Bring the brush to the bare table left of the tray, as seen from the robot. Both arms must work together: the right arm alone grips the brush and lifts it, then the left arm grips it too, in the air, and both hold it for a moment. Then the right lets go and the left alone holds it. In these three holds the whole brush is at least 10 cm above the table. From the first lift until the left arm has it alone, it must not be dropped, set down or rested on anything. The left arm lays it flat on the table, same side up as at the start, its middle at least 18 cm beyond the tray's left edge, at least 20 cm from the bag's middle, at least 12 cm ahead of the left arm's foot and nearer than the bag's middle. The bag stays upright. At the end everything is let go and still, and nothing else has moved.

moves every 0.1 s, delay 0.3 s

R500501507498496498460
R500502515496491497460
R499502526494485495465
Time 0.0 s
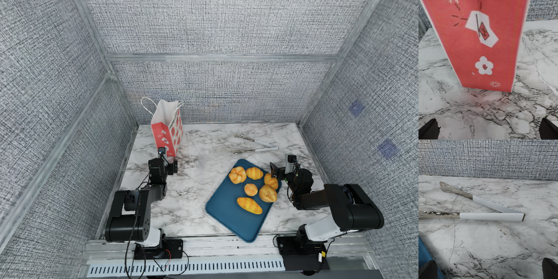C550 R590696374486526596599500514095 L439696379492543590600508505095

R496503533492479493484
R492507533489475492492
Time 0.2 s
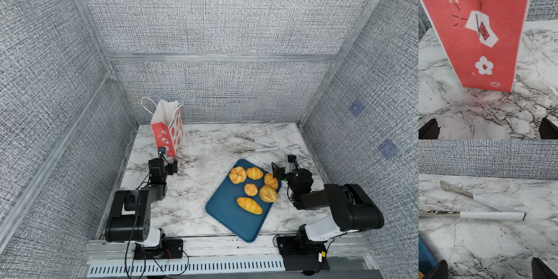C550 R590697374485527595599500516066 L439696379492543590600508505095

R490511529487473492500
R489515526486472492500
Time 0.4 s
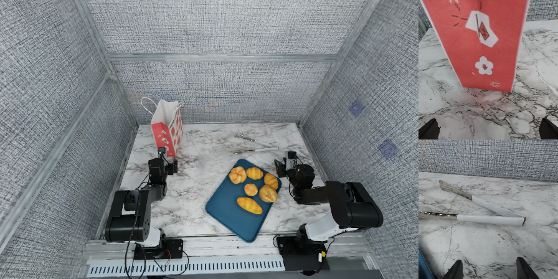C550 R591696379481529594598498520045 L439696379492543590600508505095

R489518523485472492500
R489519522484472493500
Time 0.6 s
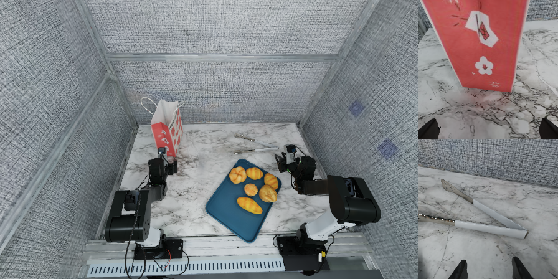C550 R592695386473533591595495530040 L439696379492543590600508505095

R490518520484472493500
R490517519484472493500
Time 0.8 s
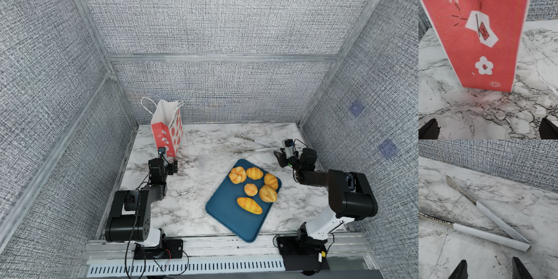C550 R591695392464539585591492542040 L439696379492543590600508505095

R491517517484472493500
R491518515483472494500
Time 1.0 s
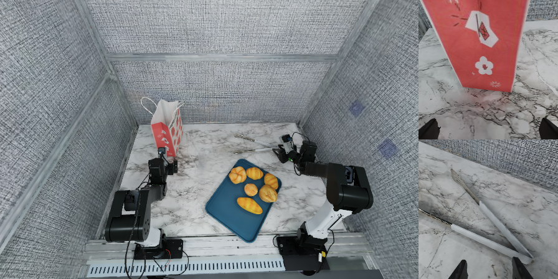C550 R591696398456545578585491553040 L439696379492543590600508505095

R491519511483473495500
R492518500485479497500
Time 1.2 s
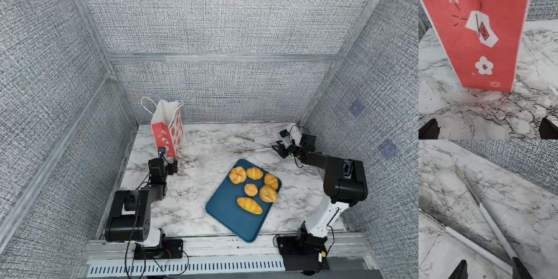C550 R591697405450551570577489563040 L439696379492543590600508505095

R492517495485482499500
R491515493486484500500
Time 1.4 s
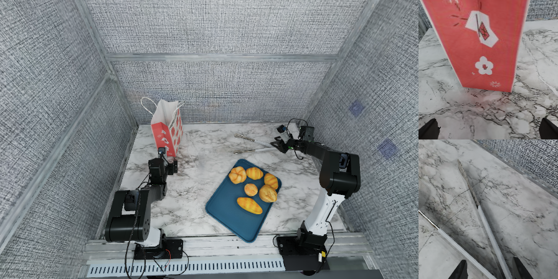C550 R591697411445557561568489572040 L439696379492543590600508505095

R493511500488485500500
R492510498489486500500
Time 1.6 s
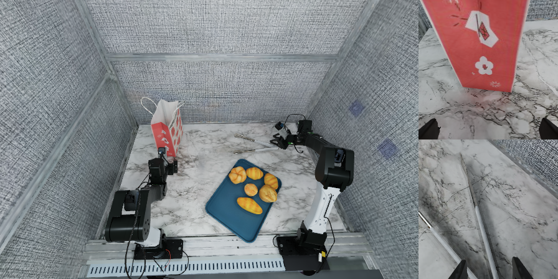C550 R591699414442562553561490579040 L439696379492543590600508505095

R492509492490489502500
R492508490490491502500
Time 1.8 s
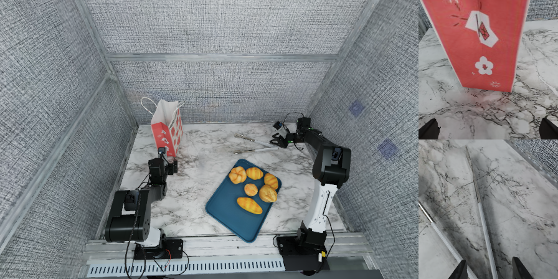C550 R591700416440565546555492583040 L439696379492543590600508505095

R493508491491492502500
R493507496492492502500
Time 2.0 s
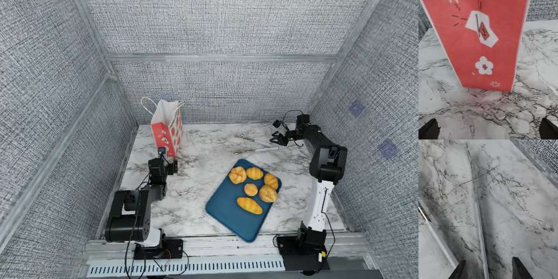C550 R591700418439568542551492586040 L439696379492543590600508505095

R493508497492492502500
R493509496491492502500
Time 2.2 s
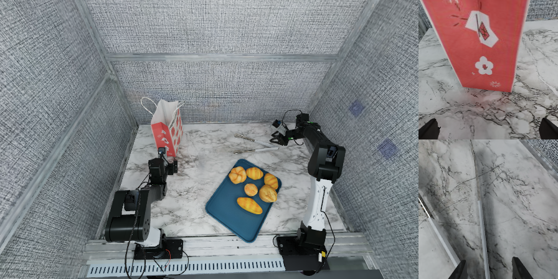C550 R591701418439569538548494588040 L439696379492543590600508505095

R492509492491493502500
R491509488492495503500
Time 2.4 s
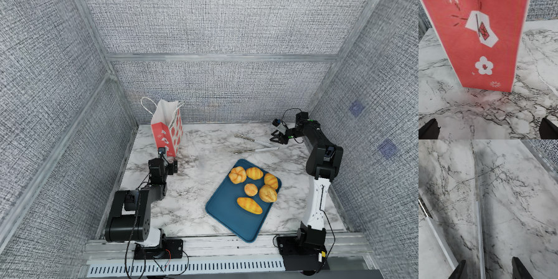C550 R591701420438570536545494589040 L439696379492543590600508505095

R491508485492497503500
R491507488493497503500
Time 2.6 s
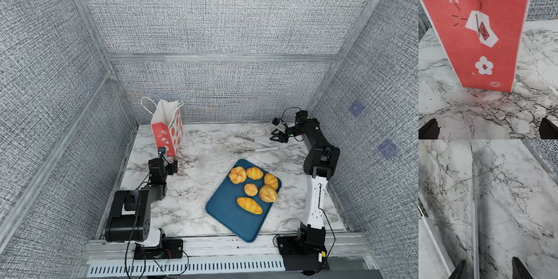C550 R592701422438571534543495590040 L439696379492543590600508505095

R492507490494498503500
R492506491495498503500
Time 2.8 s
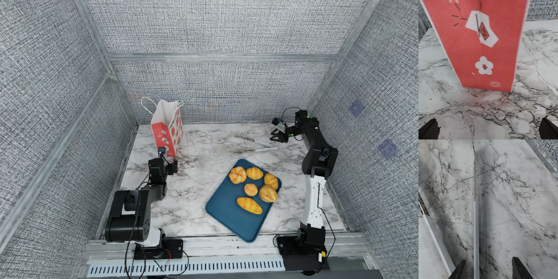C550 R591701421437571532541496591040 L439696379492543590600508505095

R493505494496498502500
R494505496497498502500
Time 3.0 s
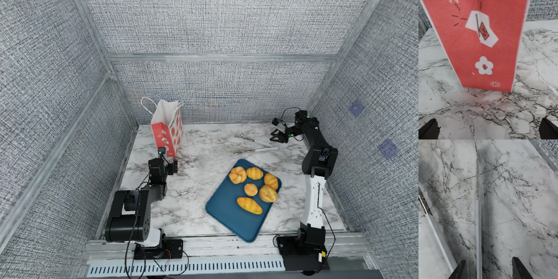C550 R591701420437572530541498591040 L439696379492543590600508505095

R496504498
R498500499
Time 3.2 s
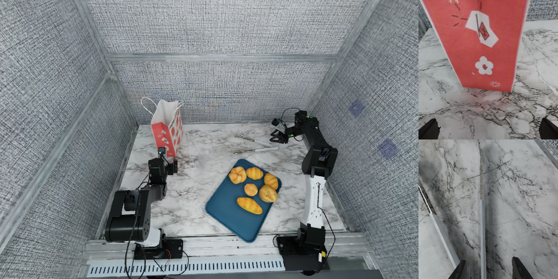C550 R591702419437572528541500591040 L439696379492543590600508505095

R499496501
R500494502
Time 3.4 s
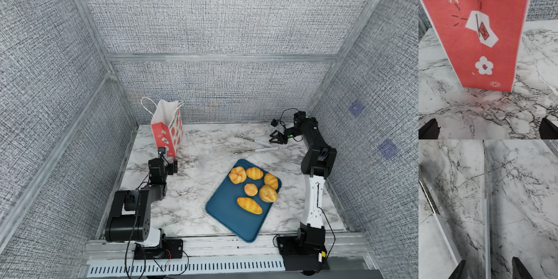C550 R590703418436572526540502592040 L439696379492543590600508505095

R500495502
R501496502
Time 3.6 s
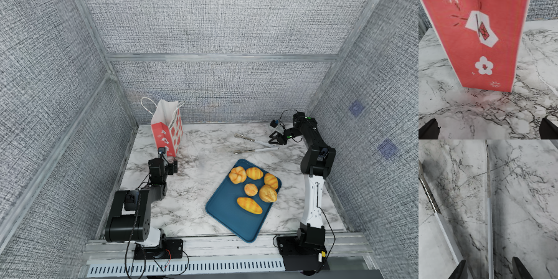C550 R589704418435572525539503592040 L439696379492543590600508505095

R501497501
R501497501
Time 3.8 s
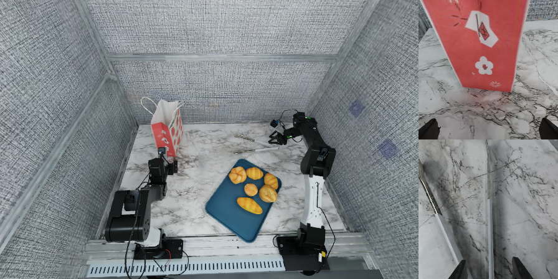C550 R589704418435572525539503592040 L439696379492543590600508505095

R501497501
R501497501
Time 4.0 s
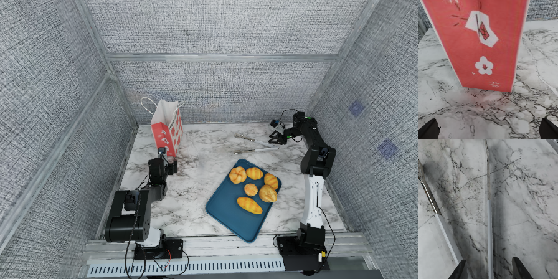C550 R589704418435571525539503592040 L439696379492543590600508505095

R501497501
R494508503
R489517505
R488518504
R487518504
R489516506
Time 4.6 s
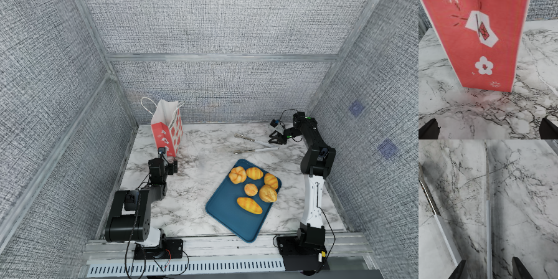C550 R589705419435571526539503592040 L439696379492543590600508505095

R492517506
R494514504
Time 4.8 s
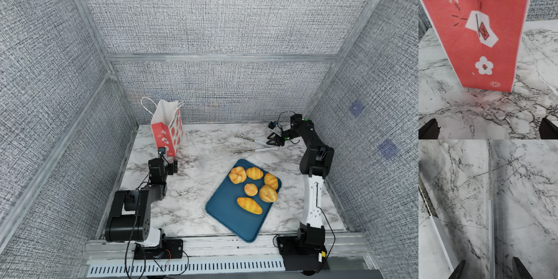C550 R587708419434571525538503592040 L439696379492543590600508505095

R495513504
R496514502
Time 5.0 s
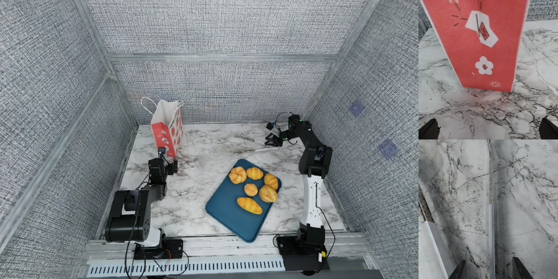C550 R585710419434571525538502593040 L439696379492543590600508505095

R496515501
R496517500
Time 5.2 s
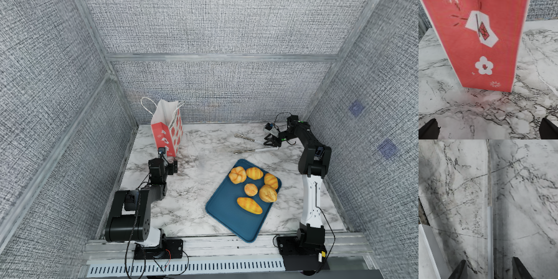C550 R584712420434571526538501593040 L439696379492543590600508505095

R495519500
R495520499
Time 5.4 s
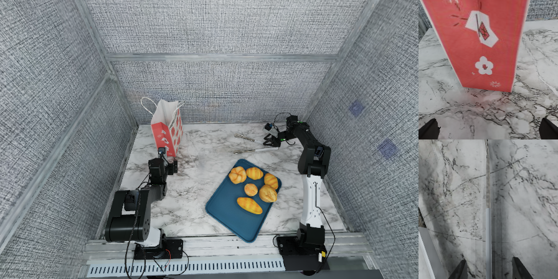C550 R583712421434571527538501593040 L439696379492543590600508505095

R496518499
R498518498497501500500
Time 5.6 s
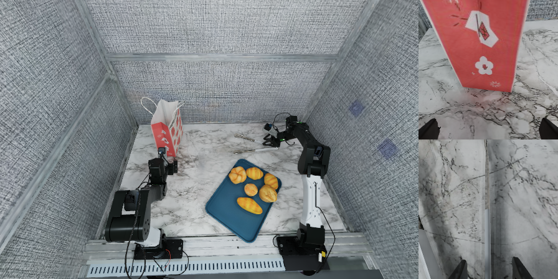C550 R583713421434570527538500592040 L439696379492543590600508505095

R499516498497501499500
R499516497496501500500
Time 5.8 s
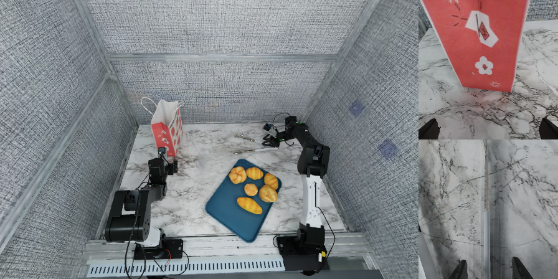C550 R582714422434570527538500593040 L439696379492543590600508505095

R499516496496501500500
R499516496496501500500
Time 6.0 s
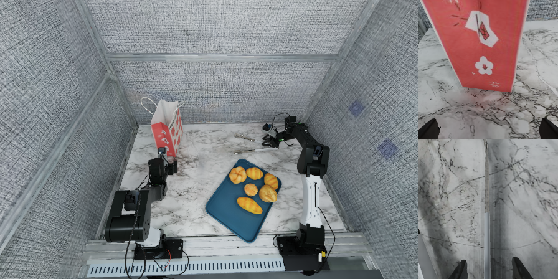C550 R582714422434570528538499593040 L439696379492543590600508505095

R500515497496501500500
R500512497497500499500
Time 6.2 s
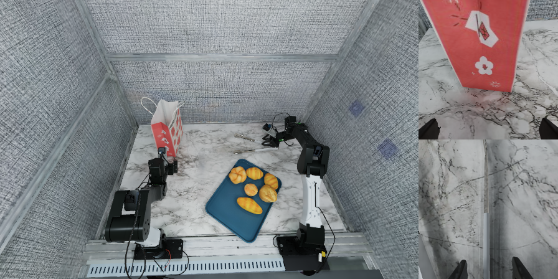C550 R582714422434570528538499593040 L439696379492543590600508505095

R500507499
R500503499
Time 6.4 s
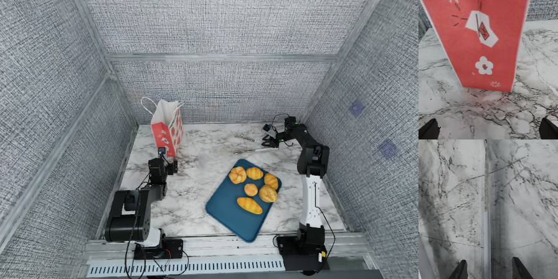C550 R582715421434570527538500592040 L439696379492543590600508505095

R501503499
R501502499
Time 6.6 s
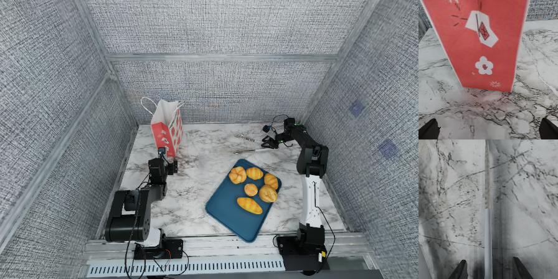C550 R582717421434570526539502592040 L439696379492543590600508505095

R501502499
R501502499
R501502499
R501502499
R501502499
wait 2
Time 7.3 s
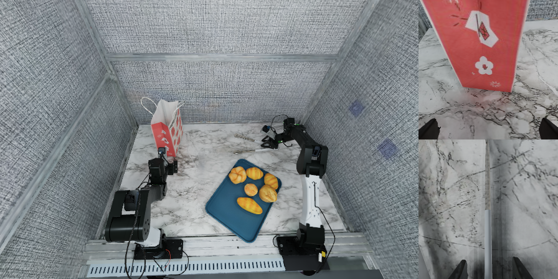C550 R582717421434571526538502592040 L439696379492543590600508505095

hold
hold
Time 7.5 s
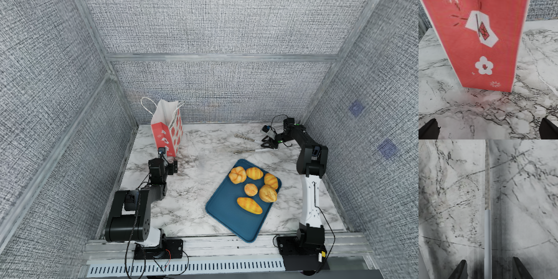C550 R582717421435571526538502592040 L439696379492543590600508505095

R501501500500500500460
R501501500500500500460
R500498501500500501483
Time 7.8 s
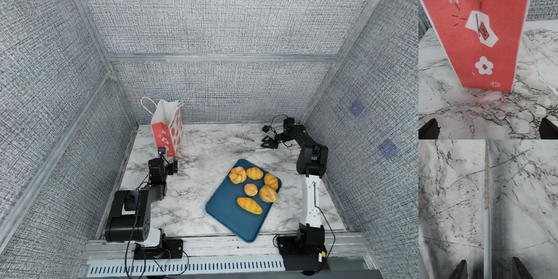C550 R582717421435571526538501592040 L439696379492543590600508505095

R500496502501501501495
R500496502501501501495
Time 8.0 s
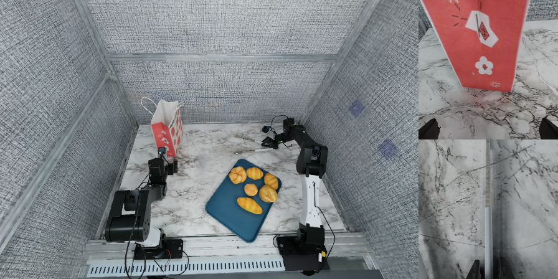C550 R582718421435572525538502592011 L439696379492543590600508505095

R500496501501501501495
R497482497 L506494497497498497461
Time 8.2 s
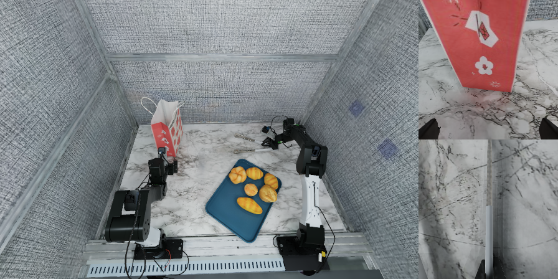C550 R582719421435572525538502592005 L439696379492543590600508505095

R494468494 L512489494494497495461
R494467493 L511487495495497495478
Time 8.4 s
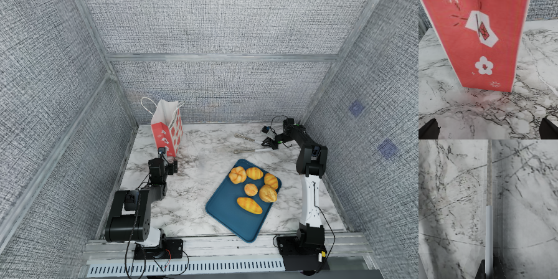C550 R582719421435572525538502592005 L439696379492543590600508505095

R491454492 L512479497495495494500
R489441491503500501495 L512481496492493493500
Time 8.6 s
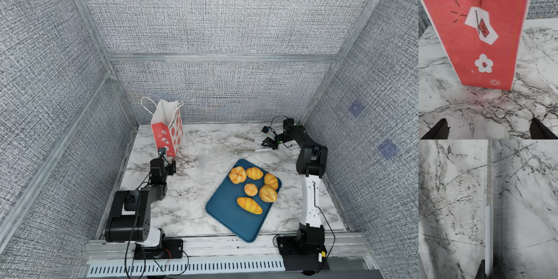C550 R582719420435572525538503592005 L440697378492545589600507505067

R487429490504500501495 L516481493489492491500
R488433492505500501495 L511484493491493493500
